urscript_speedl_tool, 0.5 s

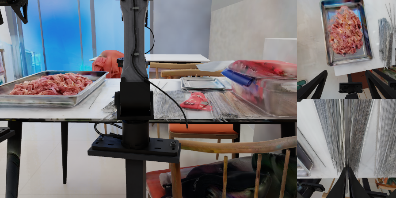R -66 183 892, -13 99 5, 95 14 -28, 7. L -471 -43 898, 11 88 46, 98 -1 -20, 92. Camera 262, 0 26 97, 100 0 0

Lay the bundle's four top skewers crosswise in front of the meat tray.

speedl(in_tool([-0.096, -0.116, -0.018, -0.16, -0.07, -1.00]), a=5) # right
rq_move(255) # right
speedl(in_tool([0.000, 0.000, 0.000, 0.00, 0.00, 0.00]), a=5) # left
rq_move(0) # left
